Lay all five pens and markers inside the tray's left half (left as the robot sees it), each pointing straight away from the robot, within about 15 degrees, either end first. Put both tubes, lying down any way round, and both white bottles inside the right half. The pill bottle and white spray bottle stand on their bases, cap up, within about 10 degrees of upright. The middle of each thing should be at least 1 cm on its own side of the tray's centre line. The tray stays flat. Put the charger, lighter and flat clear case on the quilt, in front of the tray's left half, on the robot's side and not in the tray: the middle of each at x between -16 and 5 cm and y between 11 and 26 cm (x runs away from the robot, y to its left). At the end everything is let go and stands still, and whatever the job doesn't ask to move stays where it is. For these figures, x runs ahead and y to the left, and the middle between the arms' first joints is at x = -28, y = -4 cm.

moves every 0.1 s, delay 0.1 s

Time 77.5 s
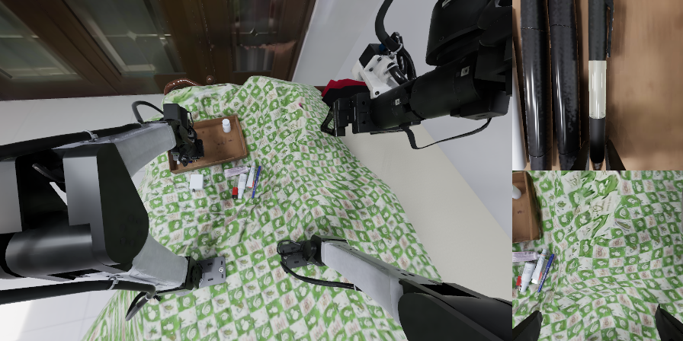C566 R555565308492589546599501516092 L447636325494595530598500519012

L502507499
L502509498
L502510498
L503513497
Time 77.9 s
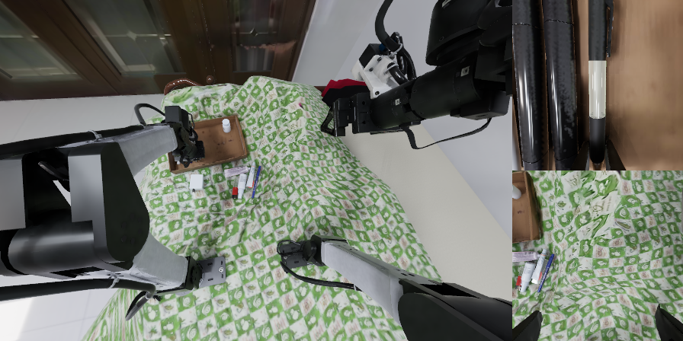C566 R555565308492589546599501516092 L447637325494595531598500519012

L503512497
L503512496
L503512497
L503512497
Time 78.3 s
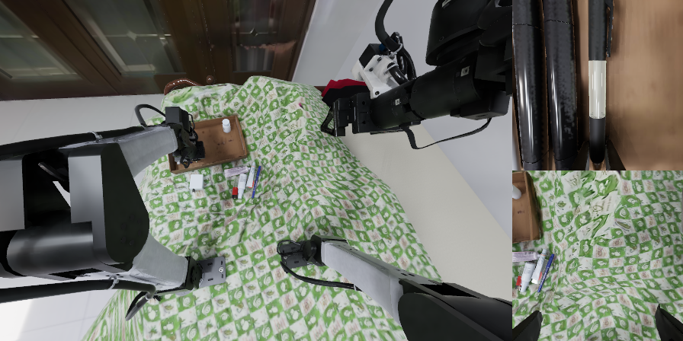C566 R555565308492589546599501516092 L447637325494595532598500519012

L503512497
L503512497
L503512497
L503512497
L503512497
L501496504502501500514
L499480512506500501507
L500465510506501500500
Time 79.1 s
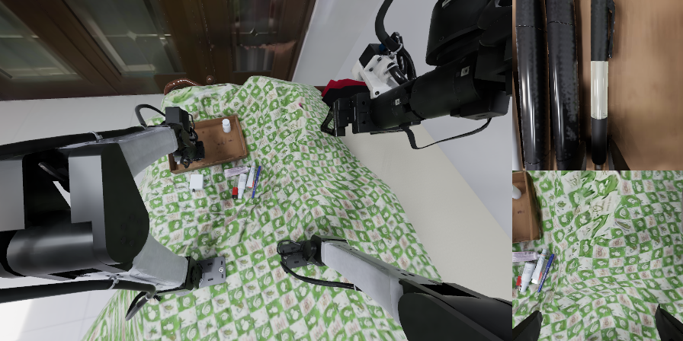C566 R555565308492589546599501516092 L446637325492594532598502519021

L502451510506502498500
L514442505506505496500
L525437503508509495500
L537452497506511494500
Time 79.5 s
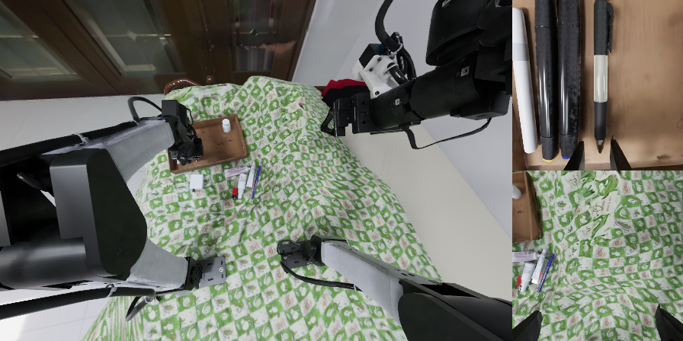C566 R555565308492589546599501516092 L450626322494595530599501516019

L542467493504511494500
L542479489503509494500
L542483485502508495500
L542486481501507495500
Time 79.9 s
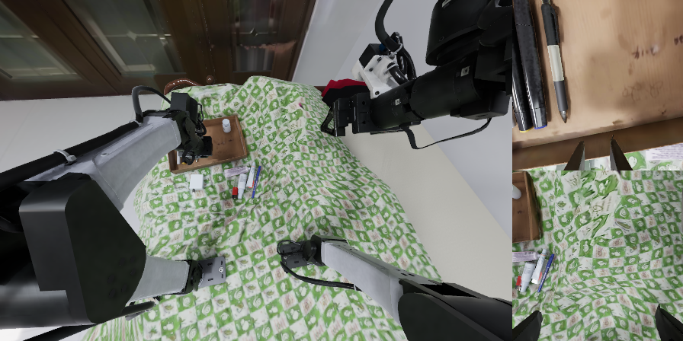C566 R555565308492589546599501516092 L461622319499595530600499506019

L542487482500507495500
L541487481500507494500
L542488481500507494500
L542488481500506494500
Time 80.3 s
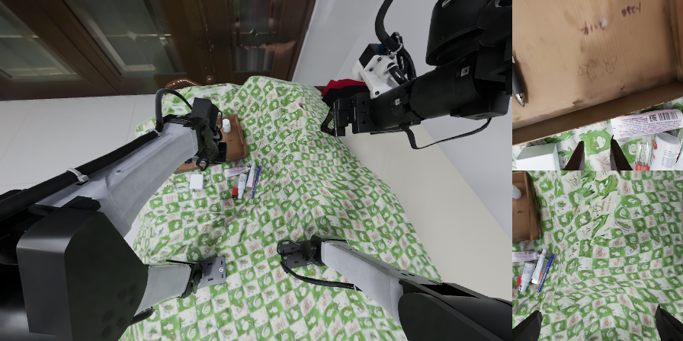C566 R555565308492589546599501516092 L474622314503596528600497497019

L542488481499506494500
L542489480499506494500
L541490480499506494500
L542492481499506494500
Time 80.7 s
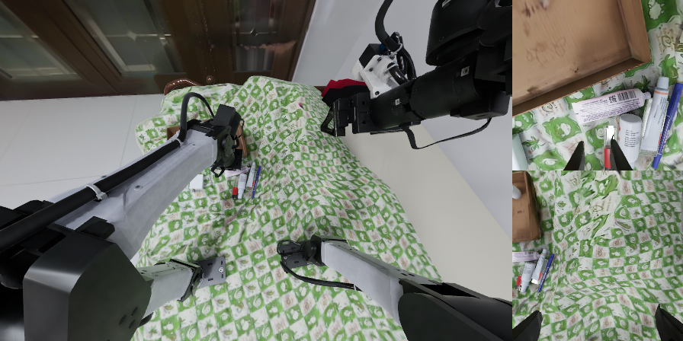C566 R555565308492589546599501516092 L490622308508597525599495488019

L542494482498506494500
L541496483497506495500
L540501482496506495500
L537504483495505495500
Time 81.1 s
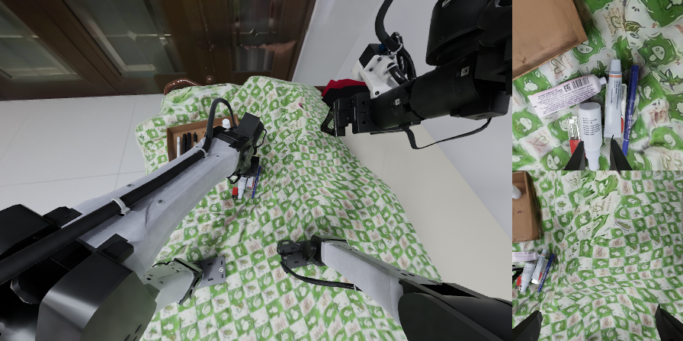C566 R555565308492589546599501516092 L501622302511597522598493481019

L534506486495505495500
L526503491497503496500
L517505499499501497500
L510507505500500497500
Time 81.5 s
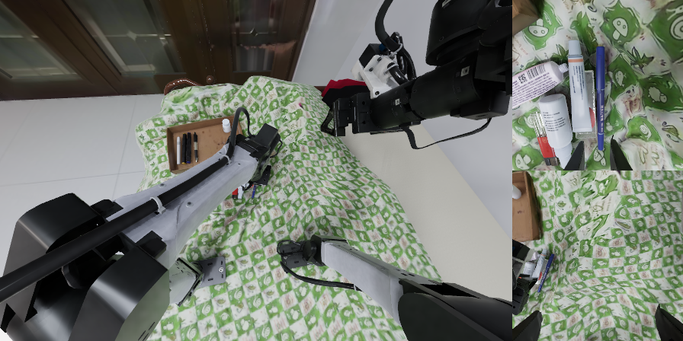C566 R555565308492589546599501516092 L509626298513598518597492477019

L506510506500499498500
L504510504
L502509502500500499500
L501509500
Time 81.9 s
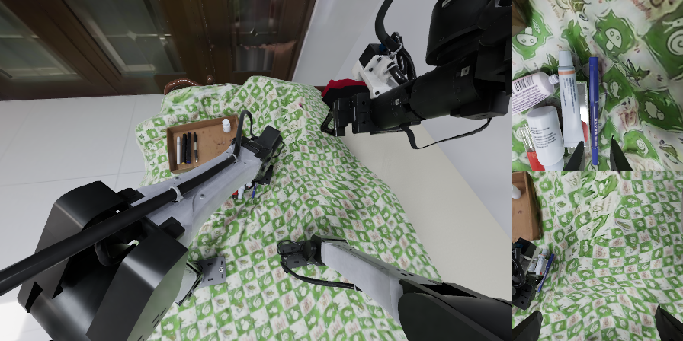C566 R555565308492589546599501516092 L510629300513597519597491477019

L500509500
L500509501499500501500
L500509501
L500506501
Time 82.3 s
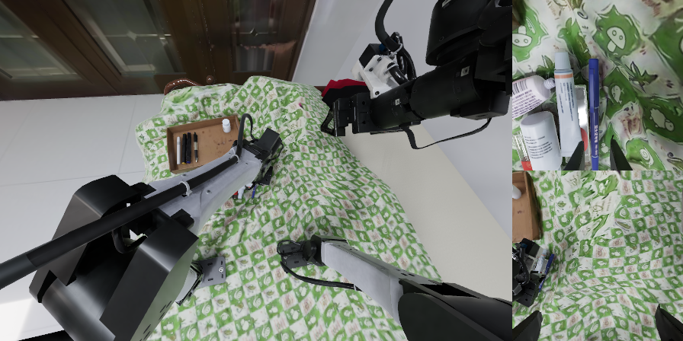C566 R555565308492589546599501516092 L510632301513597519597492477019

L500502500
hold
hold
L498494489502500499506
L494488477503500498506
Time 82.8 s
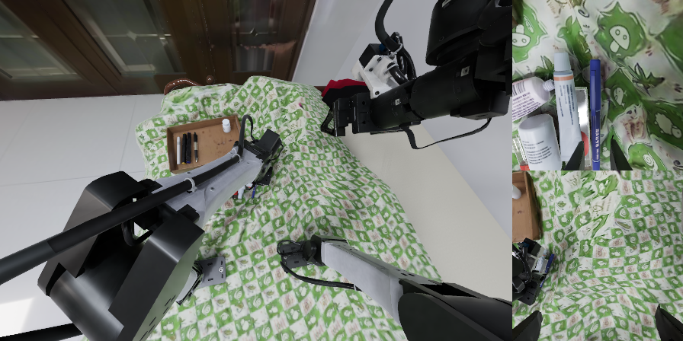C566 R555565308492589546599501516092 L509634298511598518597493477022

L491490467502499498500
L493489469503499497500
L493497471501499498500
L495499479
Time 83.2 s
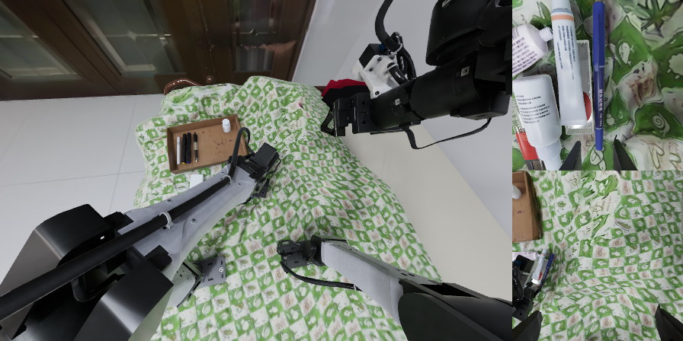C566 R555565308492589546599501516092 L506635286511598517597493477024

L499503492
L503505502503499498500
L503508503
L502510501
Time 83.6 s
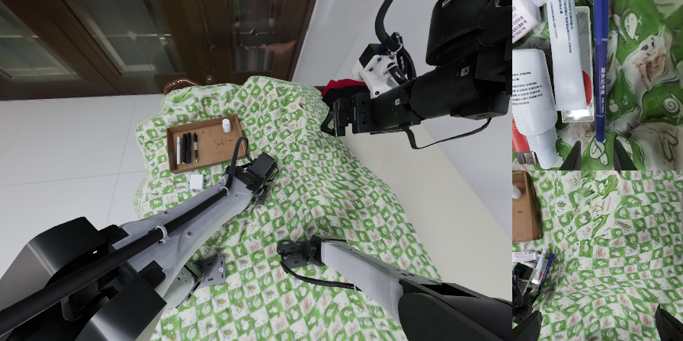C566 R555565308492589546599501516092 L506637286513597519597492478024

L501512499
L500511499
L501509500
L501508500
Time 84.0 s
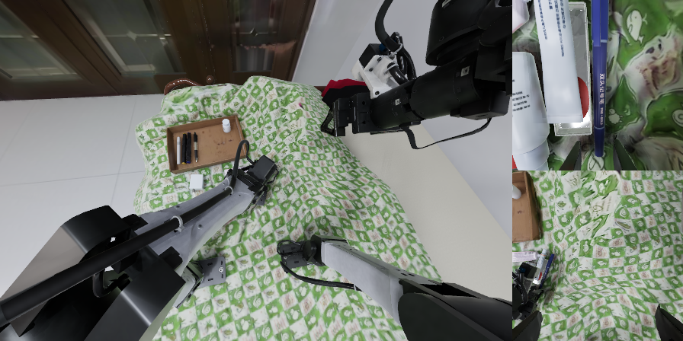C566 R555565308492589546599501516092 L507641286512597519597492478024

L501508500
L501509500
L500509499
L500508498
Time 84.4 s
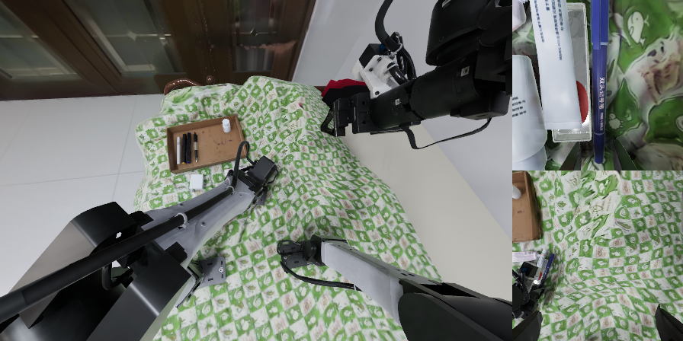C566 R555565308492589546599501516092 L507641287513597520597492478024

L500508498
L500508498
L500508498
L500508498
L500508498
L500508498
L500506499499500500482
L500504500500500500482
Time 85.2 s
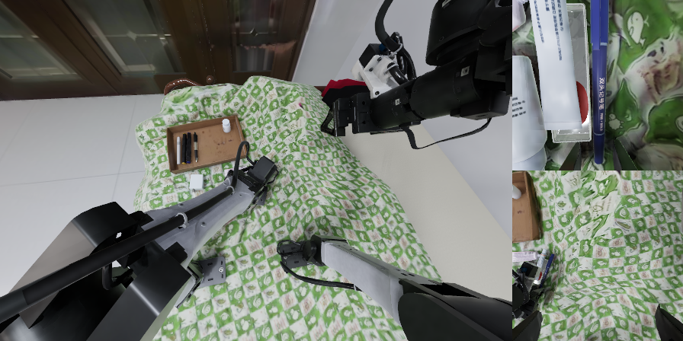C566 R555565308492589546599501516092 L508641287514597521597491477013

L501496504502499499492
L504486508504499498500
L507472505503499498500
L510457502504499498500
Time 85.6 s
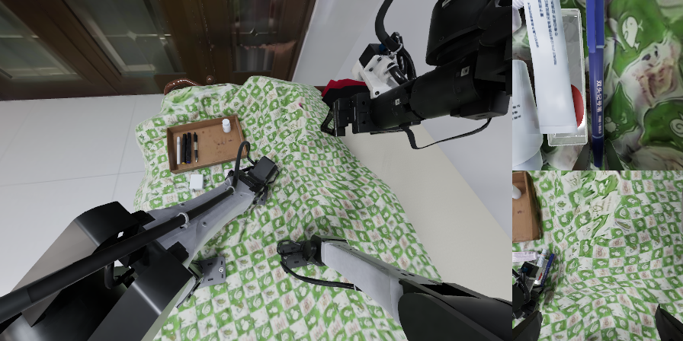C566 R555565308492589546599501516092 L507641286512597519597492478010

L501445513505496497490
L490439525507493495490
L477454532506492496490
L468470534505492497490
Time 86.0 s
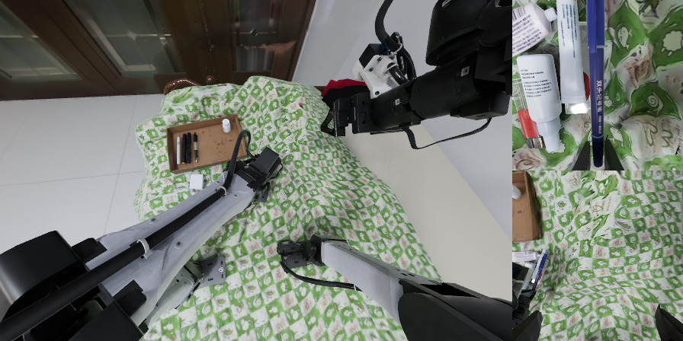C566 R555565308492589546599501516092 L504628289511597521598492484010

L466481531503495498490
L466483529502496499490
L468483530502497499490
L468485530502498499490
